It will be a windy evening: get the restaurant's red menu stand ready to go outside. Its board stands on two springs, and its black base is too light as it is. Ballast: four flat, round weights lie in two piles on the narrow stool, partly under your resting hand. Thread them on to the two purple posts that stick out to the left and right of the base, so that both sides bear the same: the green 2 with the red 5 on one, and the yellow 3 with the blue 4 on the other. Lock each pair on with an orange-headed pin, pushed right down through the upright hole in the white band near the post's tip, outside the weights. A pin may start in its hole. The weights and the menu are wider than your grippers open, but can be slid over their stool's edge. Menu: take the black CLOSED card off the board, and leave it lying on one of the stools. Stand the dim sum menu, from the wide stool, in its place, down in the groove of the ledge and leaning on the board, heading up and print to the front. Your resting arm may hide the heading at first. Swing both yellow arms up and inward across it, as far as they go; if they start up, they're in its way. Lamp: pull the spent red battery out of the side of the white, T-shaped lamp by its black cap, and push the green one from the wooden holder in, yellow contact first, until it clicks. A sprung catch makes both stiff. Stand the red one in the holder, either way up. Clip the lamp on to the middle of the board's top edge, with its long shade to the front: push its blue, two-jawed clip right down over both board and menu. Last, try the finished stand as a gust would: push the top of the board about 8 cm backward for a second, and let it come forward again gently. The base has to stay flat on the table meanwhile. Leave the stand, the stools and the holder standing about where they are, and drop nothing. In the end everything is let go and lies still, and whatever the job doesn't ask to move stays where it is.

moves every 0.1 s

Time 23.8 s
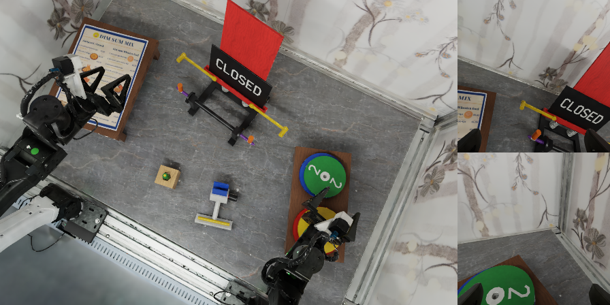C580 R571714258566509575575502434095 L432686333554522582580457459095

L508501501505504503492
L517501502510508506492
L525513504512512510482
L531520504512514513486
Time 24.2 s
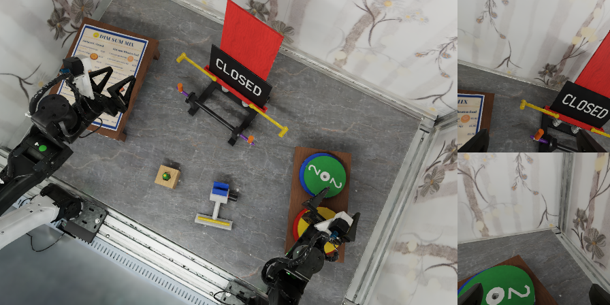C580 R571714258566509575575502434095 L436691334557523579581465452077

L527517502511512511492
L528516502512513511485
L528515502513513510485
L526516503512513510492
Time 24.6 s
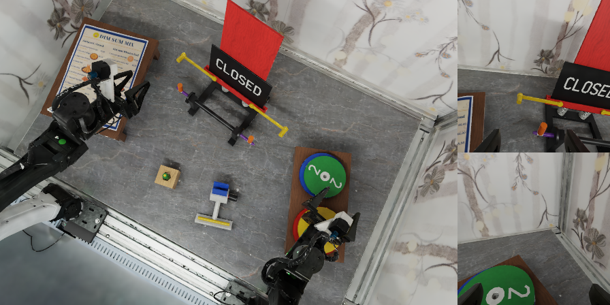C580 R571714258566509575575502434095 L444701335562527573578479441059

L527520502510513510485
L528519503510513510485
L527516503510512508492
L525519503508511507487
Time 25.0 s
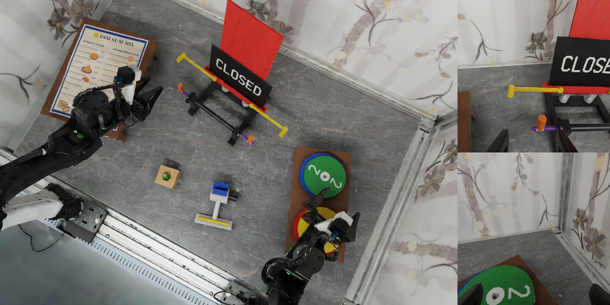C580 R571714258566509575575502434095 L451711336567532567573490432041

L523515504508509505488
L522514505507508504494
L520511504506507503500
L516501504506506501500
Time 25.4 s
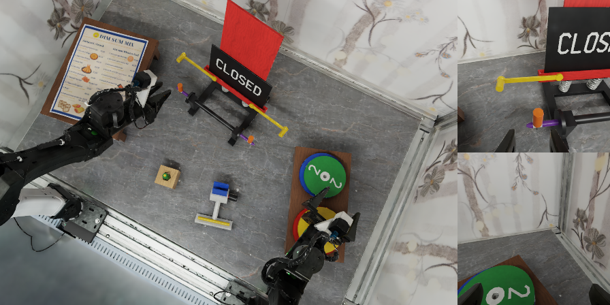C580 R571714258566509575575502434095 L455721337568537563569496428032

L513496505506504499500
L512494506506503498500
L512496506505503498500
L511497505504503498500
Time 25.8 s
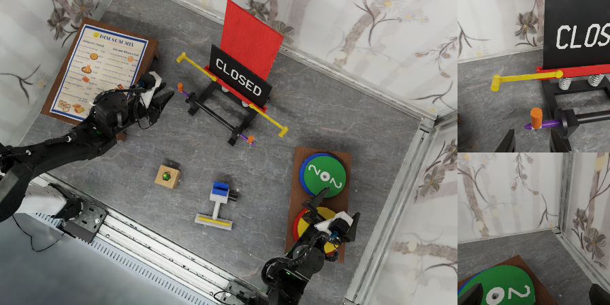C580 R571714258566509575575502434095 L457724337568538562568498427032

L511496506504502497500
L511495505504502497500
L511496505504502497500
L510495505504502497500
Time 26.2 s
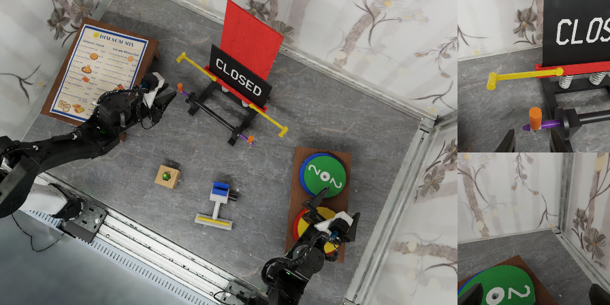C580 R571714258566509575575502434095 L458726338569538562568498426032

L508492505504502497500
L507490504504502497500
L507488504504502497500
L507489503504502498500
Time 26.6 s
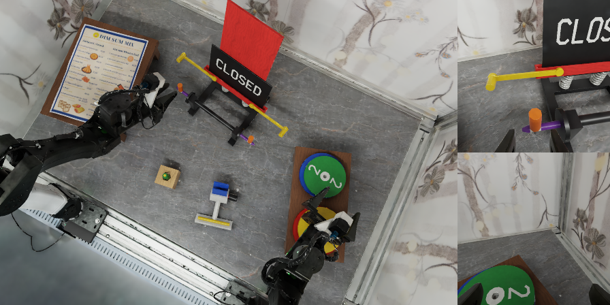C580 R571714258566509575575502434095 L458727338569537562567499426032

L506490503503502498500
L506492503503501498500
L504496501
hold
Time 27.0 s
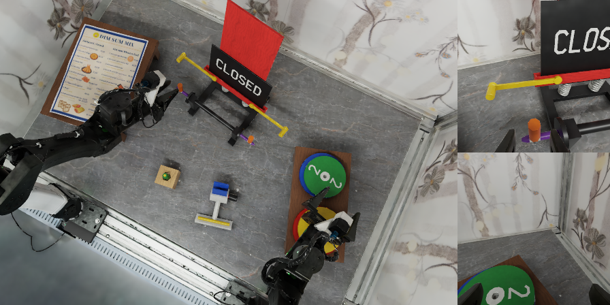C580 R571714258566509575575502434095 L460724339570534562567499425032

hold
hold
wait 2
L502505502
L504510504
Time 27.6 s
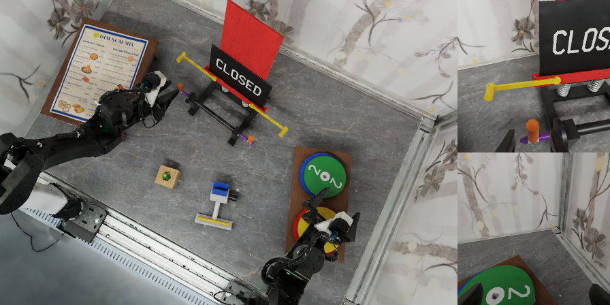C580 R571714258566509575575502434095 L460725339571534562566499425032

L505513505
L504512505
L504507505
L503501505
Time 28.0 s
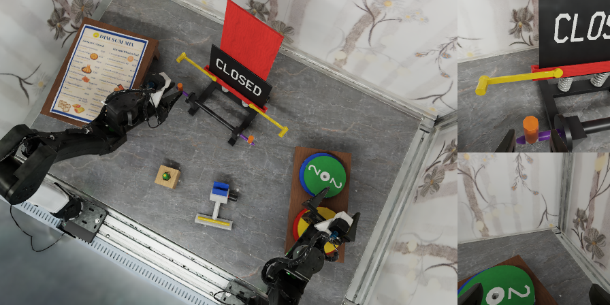C580 R571714258566509575575502434095 L462730340570536561566499425032

L502500505501499499495
L502501505501499499495
L502505504
L501509504
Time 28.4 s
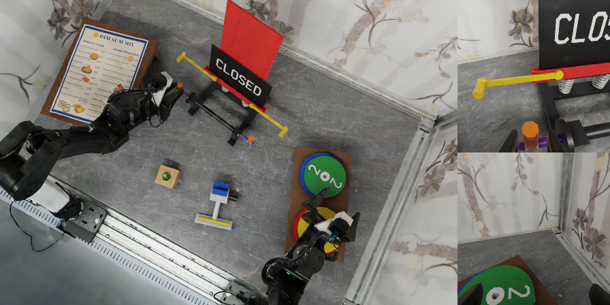C580 R571714258566509575575502434095 L463731341571535561566499425027

L501506503
L500502502
L500498502
L499497502
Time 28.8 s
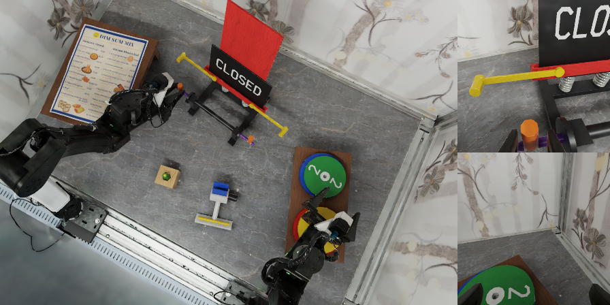C580 R571714258566509575575502434095 L463733341571535561566499425027

L499499502
L499499502
hold
L499500501500499500472
L499500501500499500472
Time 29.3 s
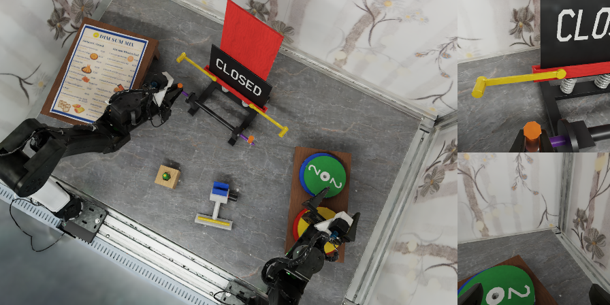C580 R571714258566509575575502434095 L463732342570534562566499425014

L499500500499500500486
L500501500499500500486
L500501500499500500486
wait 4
L500498500
L500496500500500500490
L500494500501500499490
L500491500
